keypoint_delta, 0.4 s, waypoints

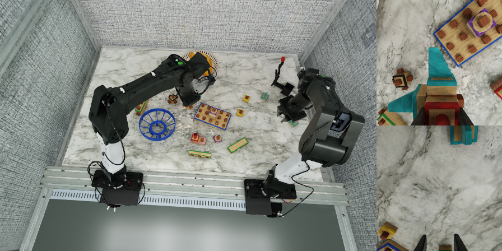R 402 765 435, -7 100 7, 41 9 -91, 26. L 7 705 487, 13 96 25, 46 17 -87, 31. Camera 865, 0 89 46, 100 0 0

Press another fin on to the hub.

R539521504567497516578488511 L473478520527488497547509439
